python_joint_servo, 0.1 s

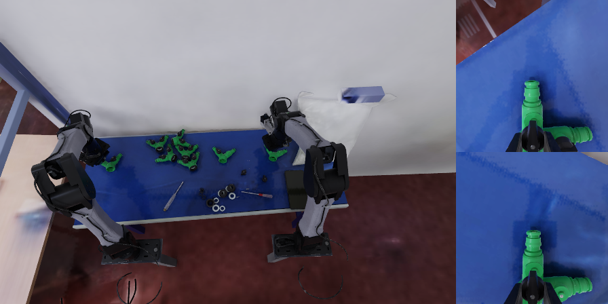R joints 9 110 81 -51 -2 -14, 386 -237 57, 15 8 -99, 40 -92 -1, 20. L joints 21 109 80 -52 -6 -39, 351 471 56, 8 17 -98, 87 -49 -1, 20. Camera -100 -39 951, 46 -1 -89, -3 -100 0
right.servo_j([0.157, 1.915, 1.411, -0.893, -0.039, -0.252])
right.gripper.move(0.020)
left.servo_j([0.365, 1.905, 1.399, -0.912, -0.113, -0.689])
left.gripper.move(0.020)

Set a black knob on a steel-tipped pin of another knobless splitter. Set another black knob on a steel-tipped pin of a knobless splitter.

right.servo_j([0.152, 1.922, 1.387, -0.855, -0.045, -0.266])
right.gripper.move(0.016)
left.servo_j([0.364, 1.921, 1.391, -0.893, -0.113, -0.690])
left.gripper.move(0.016)
